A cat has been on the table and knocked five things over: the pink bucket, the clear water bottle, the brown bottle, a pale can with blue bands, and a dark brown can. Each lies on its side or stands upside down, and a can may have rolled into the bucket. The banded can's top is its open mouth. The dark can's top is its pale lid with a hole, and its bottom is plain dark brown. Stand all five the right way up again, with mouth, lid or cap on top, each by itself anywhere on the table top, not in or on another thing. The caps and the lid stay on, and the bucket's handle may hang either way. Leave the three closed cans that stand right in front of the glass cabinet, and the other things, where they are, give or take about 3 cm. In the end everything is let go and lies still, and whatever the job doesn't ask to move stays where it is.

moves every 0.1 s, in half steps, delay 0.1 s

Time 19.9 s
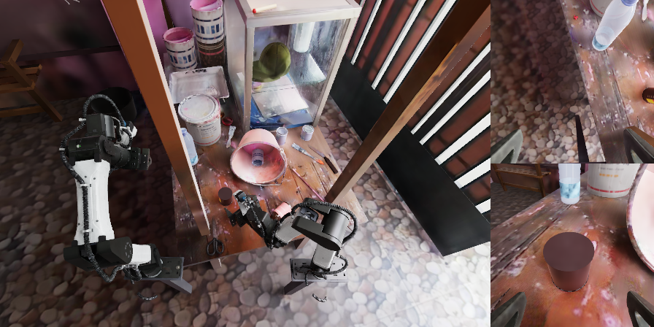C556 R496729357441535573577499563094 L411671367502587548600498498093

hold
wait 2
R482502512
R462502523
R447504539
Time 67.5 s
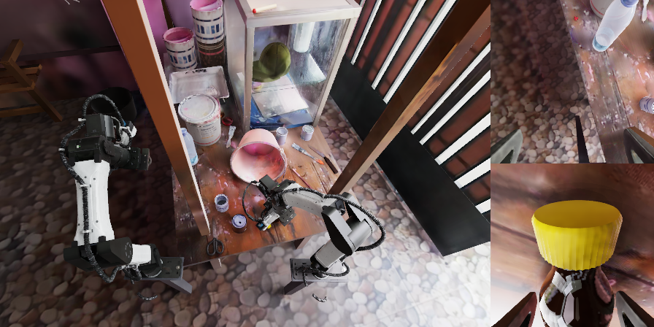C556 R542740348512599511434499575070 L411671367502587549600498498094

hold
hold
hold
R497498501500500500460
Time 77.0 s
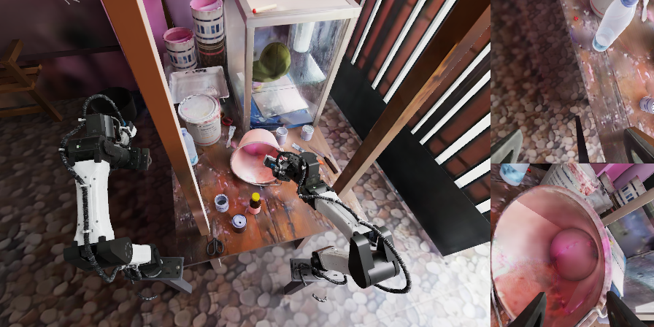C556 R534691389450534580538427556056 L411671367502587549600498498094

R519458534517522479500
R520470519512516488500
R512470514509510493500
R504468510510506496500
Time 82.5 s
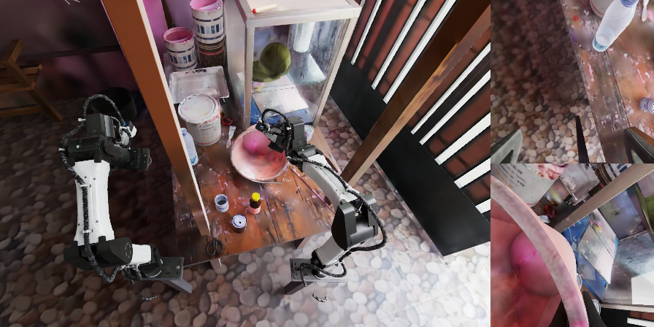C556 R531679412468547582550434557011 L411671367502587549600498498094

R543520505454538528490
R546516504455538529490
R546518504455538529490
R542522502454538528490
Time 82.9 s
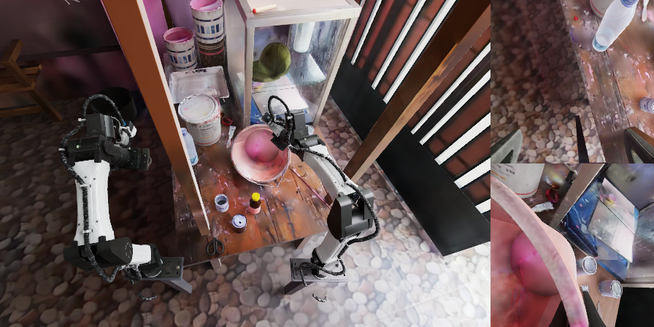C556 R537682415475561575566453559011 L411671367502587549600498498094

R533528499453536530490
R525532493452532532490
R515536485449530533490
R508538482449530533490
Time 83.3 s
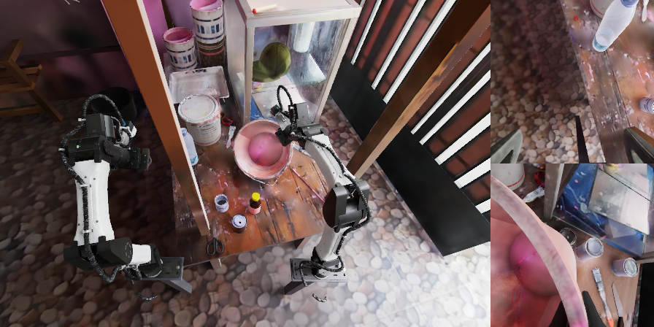C556 R543686418481573566580472553011 L411671367502587549600498498094

R501540477449530533490
R498542469448530532490
R496544464448532532490
R494544463446534532490
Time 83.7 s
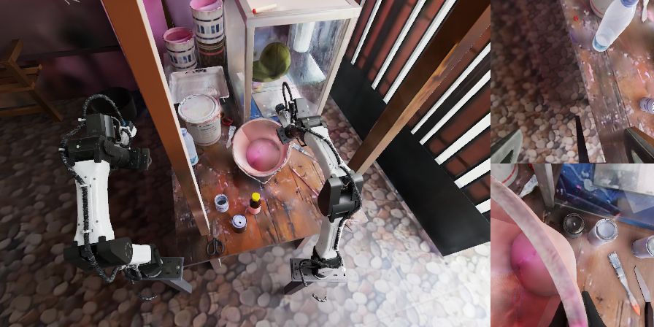C556 R544692419480582553589493544011 L411671367502587549600498498094

R491550459447534530490
R491552459449532529490
R492544458458526524490
R494536463466518519490
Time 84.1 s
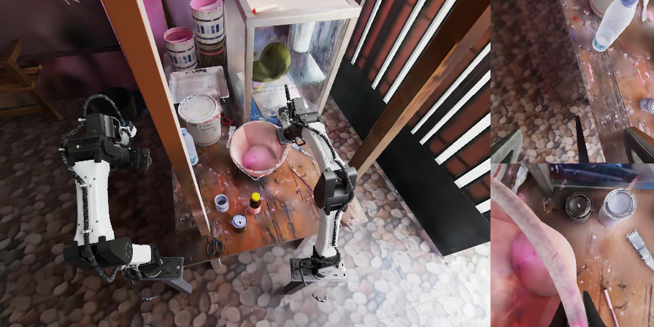C556 R544700417479590539595509530011 L411671367502587549600498498094

R493526471477512514490
R493524475481510514490
R493530475482508512490
R493536475483506510490
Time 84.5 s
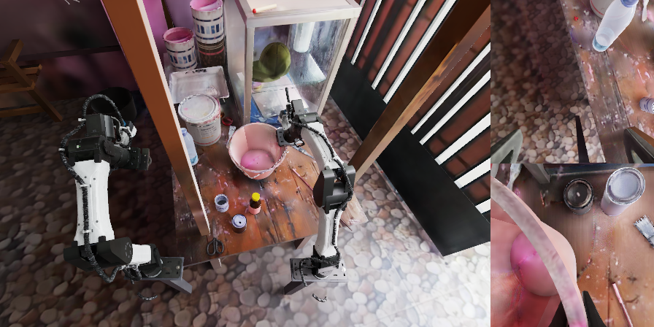C556 R544703416478591535596514524011 L411671367502587549600498498094

R493532480485504511490
R494528484487504510490
R493522486489504511490
R493520486489502511490
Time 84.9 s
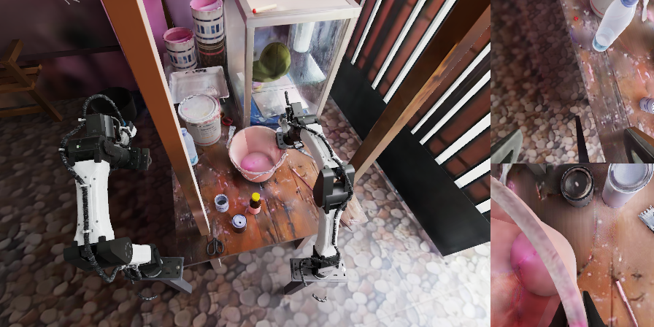C556 R544706414479592532596515522011 L411671367502587549600498498094

R493516486489502511490
R493512486489502511490
R493512486489502511490
R494512484490502509490
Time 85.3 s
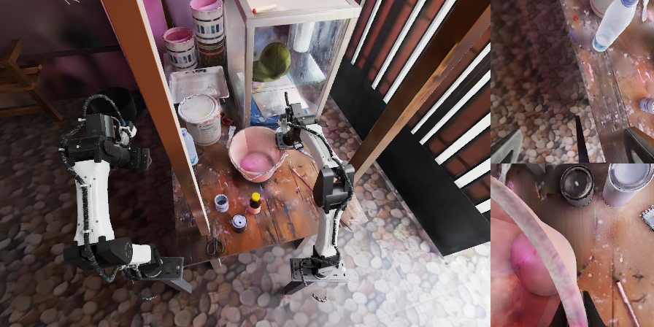C556 R544707415478592532596516521011 L411671367502587549600498498094

R495514485491502507490
R495512487491500505490
R497506492494500504490
R498502495
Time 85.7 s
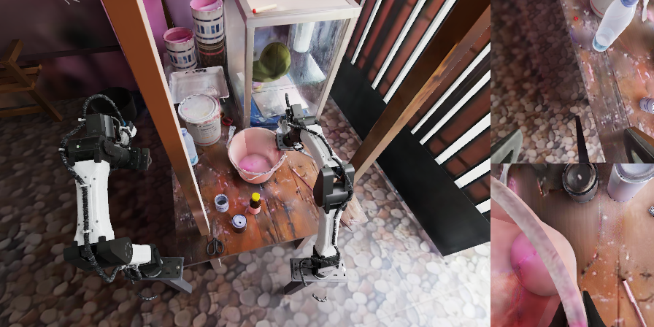C556 R543708413475592529596520520011 L411671367502587549600498498094

R502500494
R502498494
R502498494
R502498496
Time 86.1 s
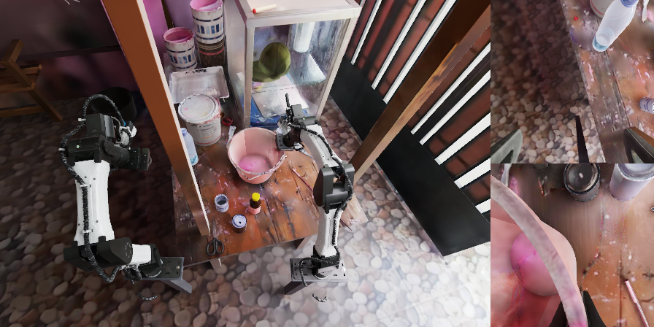C556 R543709413474592528596521519011 L411671367502587549600498498094

hold
hold
hold
R499496502
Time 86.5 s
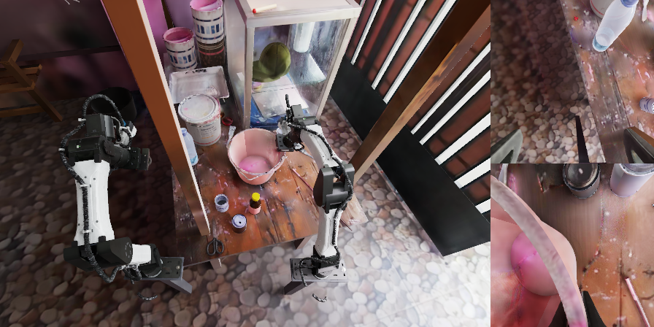C556 R544709412474593527596521519011 L411671367502587549600498498094

R499496502
R499496502
R501496503
R499496502
R499496502
R499496502
R499496502
R501496503
R499506502
R501516503
R501522503
R501528503
R499526502
R500520504
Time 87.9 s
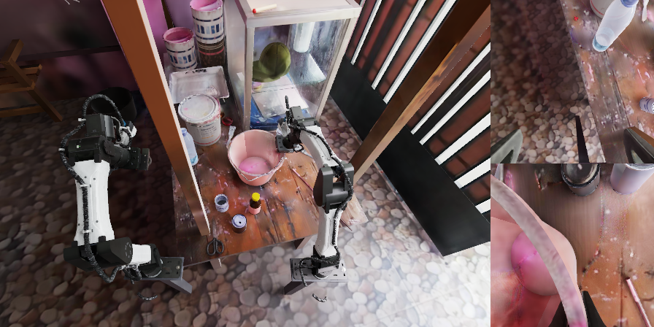C556 R544711412474593526596521519011 L411671367502587549600498498094

R500512504
R500508504
R499508502504500500540
R500508500503500499540
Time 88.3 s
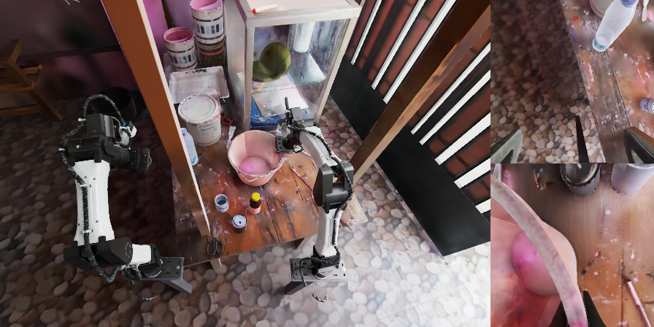C556 R543712413474593527596521519017 L411671367502587549600498498094

R503508499503500499532
R503504497502500496506
R503502497
R505496498
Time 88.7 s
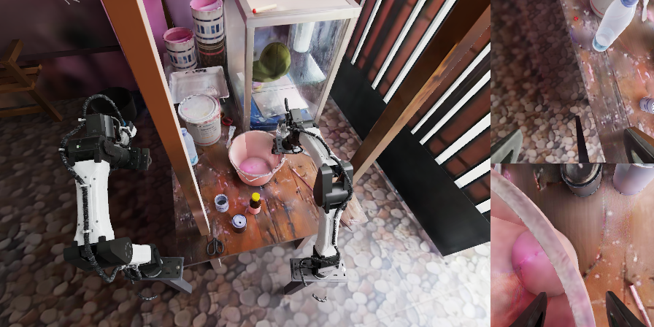C556 R543714413473592527596522520055 L411671367502587549600498498094

R503494497
R505494498
R512472492
R520452484
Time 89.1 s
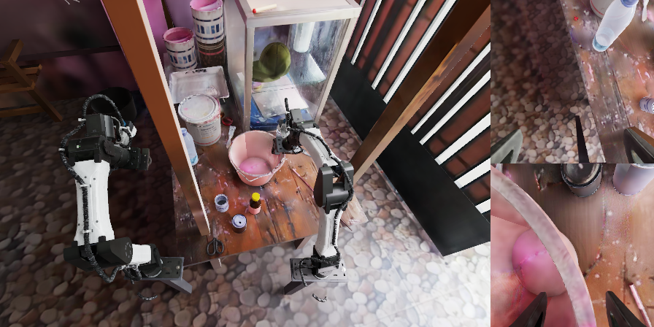C556 R543713413473592528596522520055 L411671367502587549600498498094

R527420470
R538394460
R548386437501508492539
R549396412504512486539
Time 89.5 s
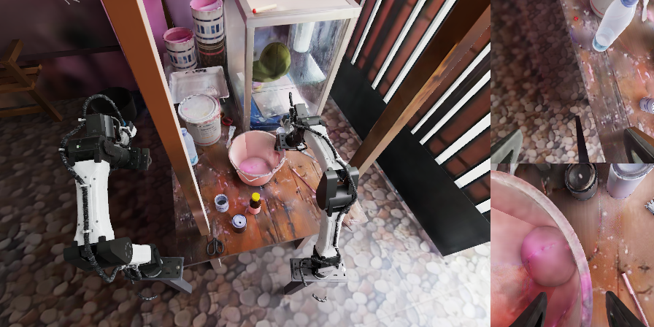C556 R546702410473591531596522519064 L411671367502587549600498498094

R550416389501516481520
R551438383500520480500
R553452383498522480500
R549458388498522480500
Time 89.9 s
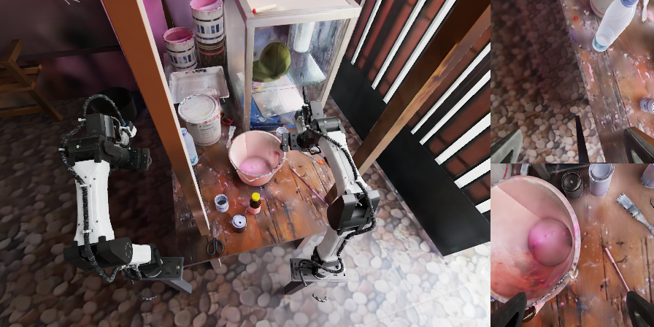C556 R553683395480589541598516514093 L411671367502587549600498498094

R542464398498520480500
R538474414497518481500
R534486429496516483500
R529498445493514486500
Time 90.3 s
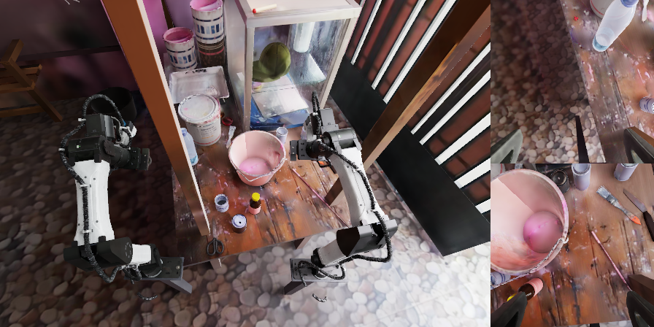C556 R558673380489587547599509506093 L411671367502587549600498498094

R524504453492512488500
R521504461492510488500
R516506466494508489500
R517504470494506489500
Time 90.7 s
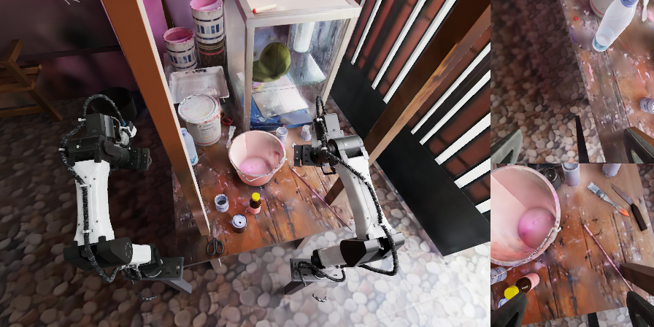C556 R561670373494587549600506502093 L411671367502587549600498498094

R515506474493506491500
R514506478493506491500
R512508477493506491500
R512508477493506491500
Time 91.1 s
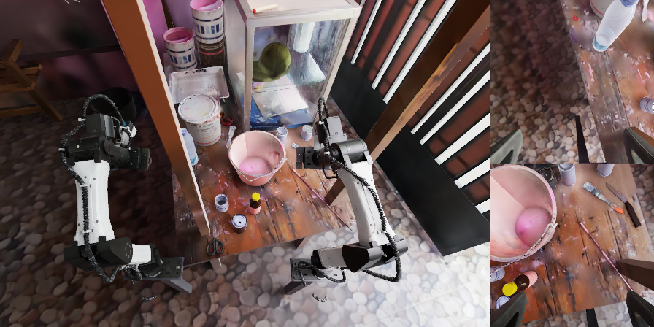C556 R562669370496586550600505500093 L411671367502587549600498498094

R511508479493504491500
R511510485492504492500
R508512490492504492500
R507514494492504492500
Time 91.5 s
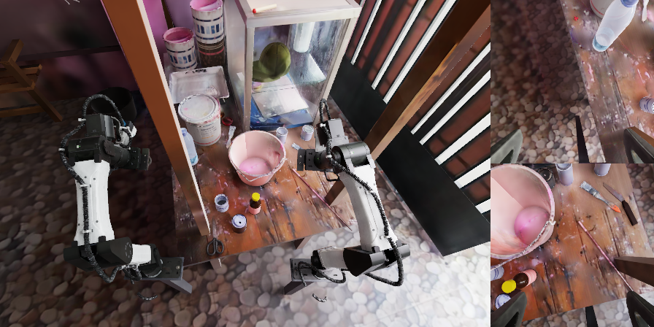C556 R563668368497586551600504499093 L411671367502587549600498498094

R507514494492502492500
R506514496492502492500
R504514495492502492500
R504512495493502495500
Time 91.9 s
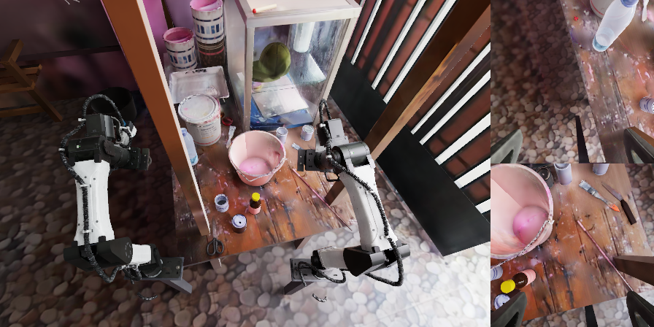C556 R563668368498586550600503498093 L411671367502587549600498498094

R503510499495502496500
R502510501
R501508503
R498506504
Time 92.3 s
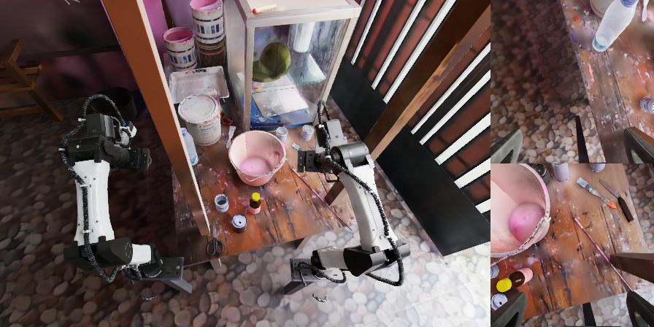C556 R564669367500587549600501498093 L411671367502587549600498498094

R498504504
R498502504
hold
hold
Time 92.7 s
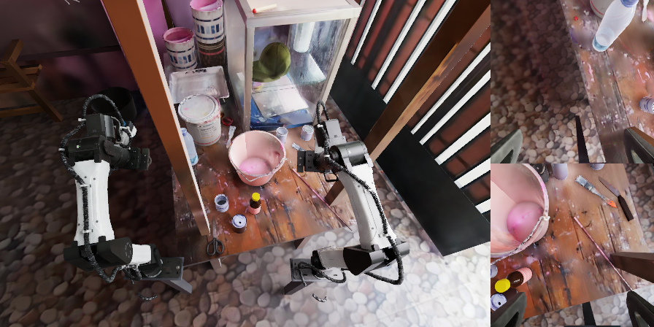C556 R564670367501588548600501497093 L411671367502587549600498498094

hold
hold
hold
hold
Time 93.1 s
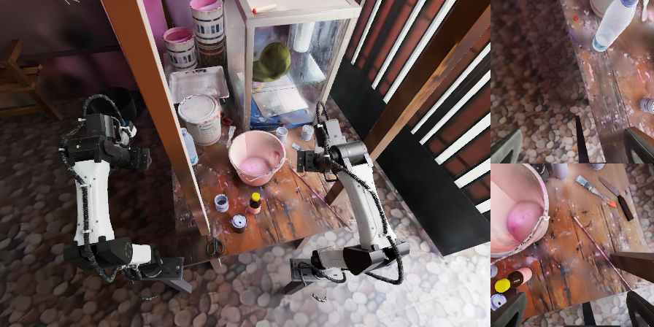C556 R564670367501588548600501497093 L411671367502587549600498498094

hold
hold
hold
hold
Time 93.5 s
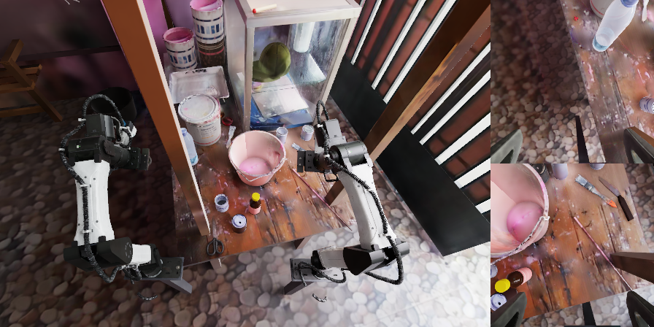C556 R564670367501588548600501497093 L411671367502587549600498498094

hold
hold
hold
hold
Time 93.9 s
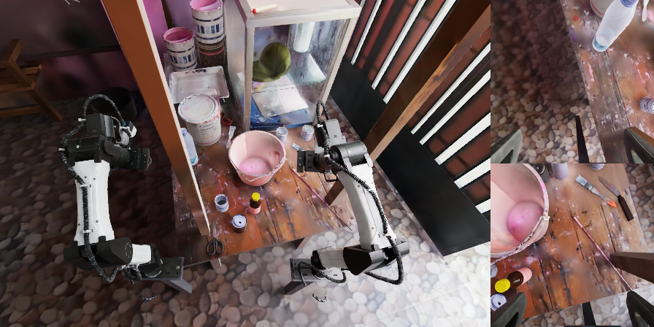C556 R564670367501588548600501497093 L411671367502587549600498498094

done
